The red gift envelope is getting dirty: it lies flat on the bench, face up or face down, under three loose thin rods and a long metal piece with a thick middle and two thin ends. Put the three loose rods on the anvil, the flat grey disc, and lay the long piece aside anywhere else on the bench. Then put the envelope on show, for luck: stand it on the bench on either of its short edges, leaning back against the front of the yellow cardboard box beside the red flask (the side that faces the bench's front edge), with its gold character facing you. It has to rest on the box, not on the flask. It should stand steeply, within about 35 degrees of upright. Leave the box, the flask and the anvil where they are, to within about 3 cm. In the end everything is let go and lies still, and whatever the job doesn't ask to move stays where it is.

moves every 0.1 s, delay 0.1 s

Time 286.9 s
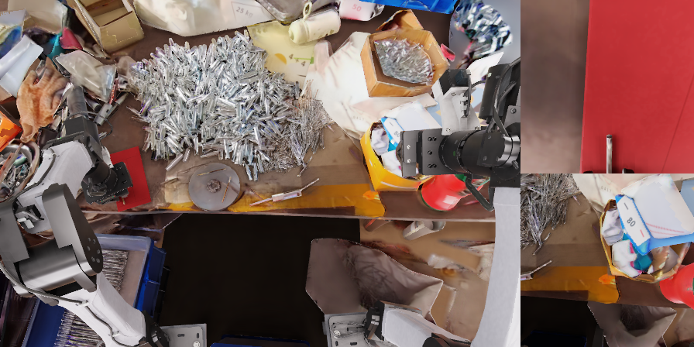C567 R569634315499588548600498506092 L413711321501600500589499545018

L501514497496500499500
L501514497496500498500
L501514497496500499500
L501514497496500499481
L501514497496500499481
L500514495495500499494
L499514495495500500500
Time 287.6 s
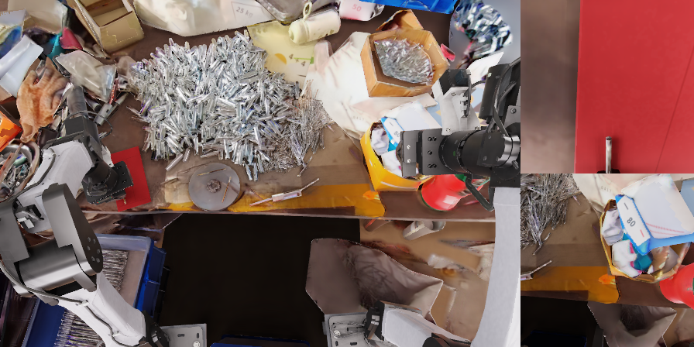C567 R569634315499588548600498506092 L413711322503600501589497545003

L499514495495500500500
L499514495495500500500
L500493496495500500497
L502473498495500500497
L517457500496497500497
L531446501497495500497
L560457497499489500497
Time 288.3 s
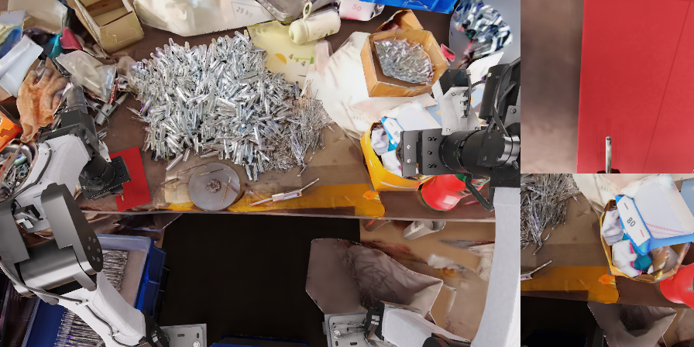C567 R569634315499588548600498506092 L414706323503600499589498546003

L582466496501485500497
L591476495502480500497
L590486492501476499497
L576495493502474498497
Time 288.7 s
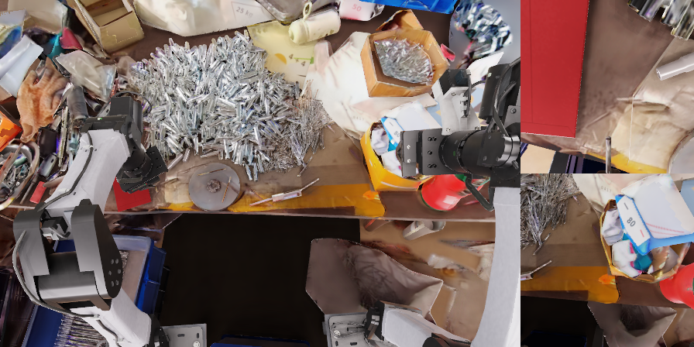C567 R569634315499588548600498506092 L443698324503600501585497552003

L565499495503474499497
L546506500505479499497
L533511505506484500497
L519513506505489500497
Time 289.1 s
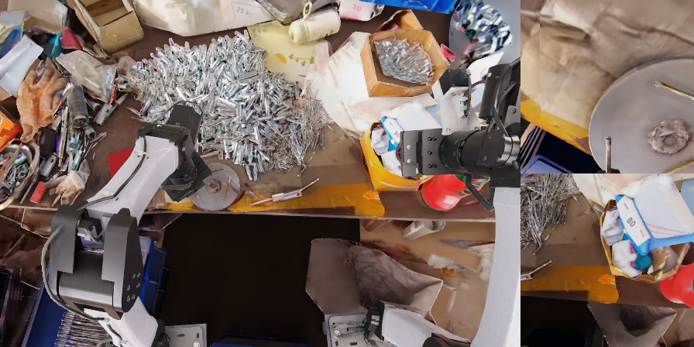C567 R569634315499588548600498506092 L462702321504600501576496565003

L511513506504492501497
L506509506503494501497
L505507504502496501497
L504505502
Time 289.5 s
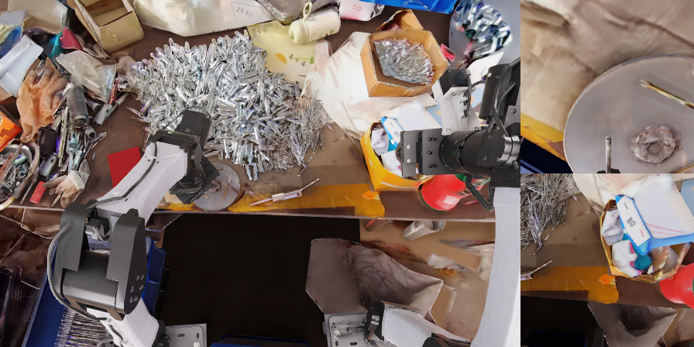C567 R569634315499588548600498506092 L463704322504600504572494569003

L503504501
L503503500
L503503500
L502503499
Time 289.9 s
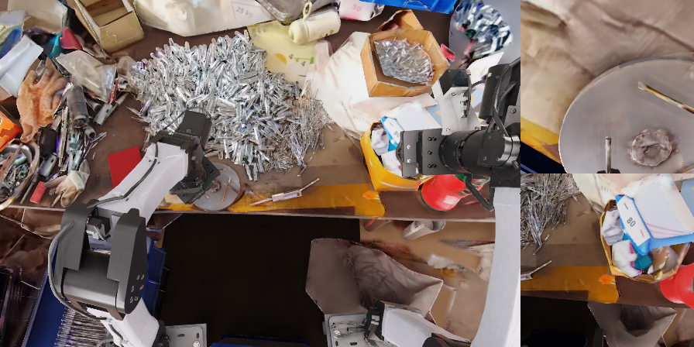C567 R569634315499588548600498506092 L464704322505600505571493570003

L500502500
L498501500
L497500500
L498500501
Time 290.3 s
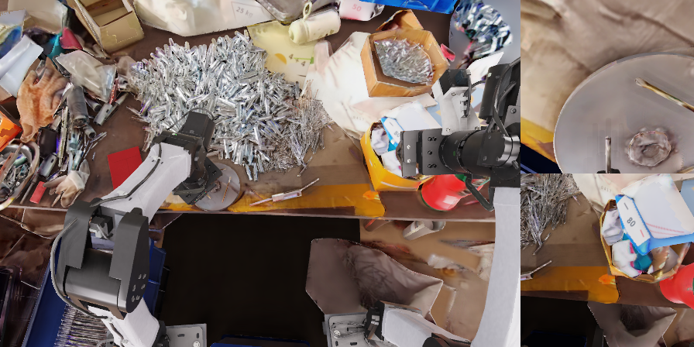C567 R569634315499588548600498506092 L465705322504600505571494570003

hold
hold
hold
hold
